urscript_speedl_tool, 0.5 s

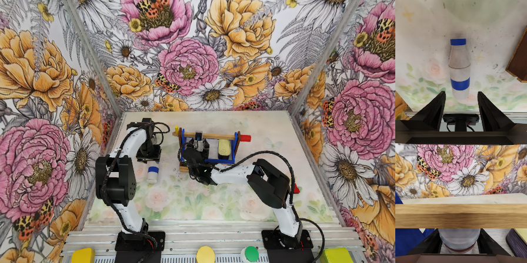R 7 727 530, 8 16 98, 100 1 -8, 57. L -223 791 450, 1 100 -2, 100 -1 -1, 56. Camera 889, 0 78 63, 100 0 0

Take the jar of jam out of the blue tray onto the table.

speedl(in_tool([-0.004, 0.004, -0.043, 0.00, 0.09, -0.01]), a=5) # right
rq_move(128) # right
speedl(in_tool([0.022, 0.074, -0.122, -0.02, 0.68, 0.06]), a=5) # left
rq_move(163) # left
